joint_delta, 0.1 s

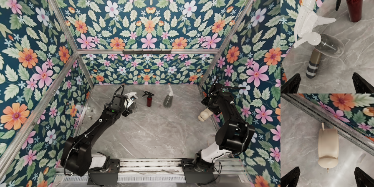R joints -16 94 82 -59 15 39, 340 -453 175, 22 -34 -91, -85 -53 -1, 89. L joints -22 77 54 -19 -6 35, 368 178 185, 72 -17 -67, -60 -63 -49, 88. Camera -113 69 903, 64 0 -77, -1 -100 0

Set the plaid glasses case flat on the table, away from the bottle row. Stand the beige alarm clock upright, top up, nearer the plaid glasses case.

R501496505507507504501 L563514555381521541501
